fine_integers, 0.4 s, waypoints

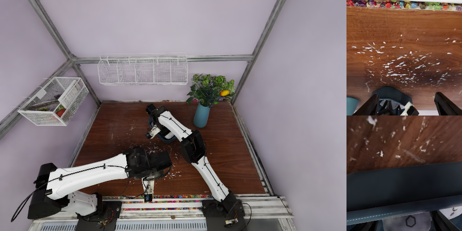R 436 4 55, 25 -7 -97, 77 62 15, 70. L 142 47 149, 24 2 -97, -5 100 1, 77. Camera -46 -59 798, 63 0 -78, -1 -100 0
43590,394,5476,12631,25900,634,6997,14192,4733,14936,-686,28954,207,7742

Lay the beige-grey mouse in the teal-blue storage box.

43079,18,8351,12605,25692,1083,6891,14189,4741,14930,-685,28956,211,7772
